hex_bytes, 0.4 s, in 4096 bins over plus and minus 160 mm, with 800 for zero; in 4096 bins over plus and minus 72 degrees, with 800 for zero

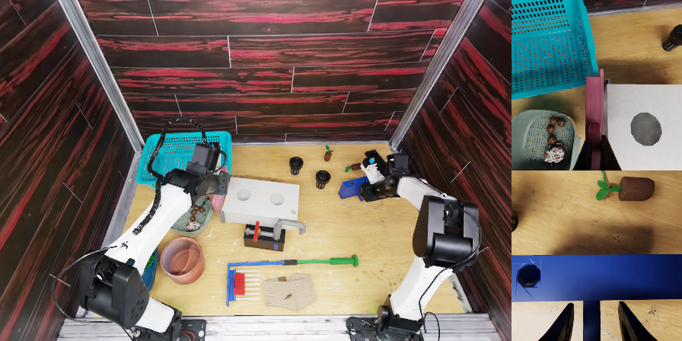R 405 826 563, -13 87 48, 96 -1 27, 41. L -127 672 501, 12 77 63, 99 -2 -15, 10. Camera 882, -1 78 63, 100 1 0

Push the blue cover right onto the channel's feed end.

7F67FC8097FD7FD7FCFFF80387480A80E8007F6FFF
